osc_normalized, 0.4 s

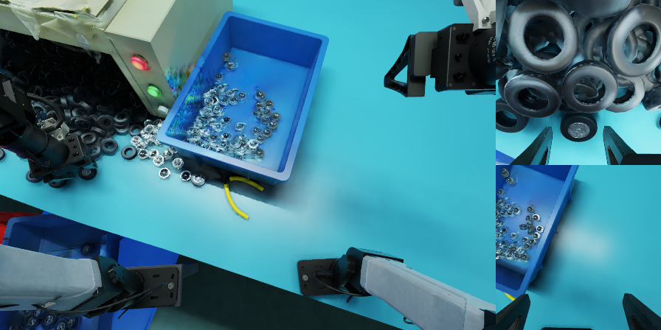R 275 -274 307, 47 2 -88, 1 -100 -2, 92. L 267 373 27, 1 1 -100, 43 -90 0, 52. Camera 59 -7 554, 36 -4 -93, -5 -100 3

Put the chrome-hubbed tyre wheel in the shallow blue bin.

[0.000, 0.000, 0.000, 0.000, 0.000, 0.000, -1.00, 0.001, -0.001, -0.003, -0.008, 0.001, 0.009, -0.15]
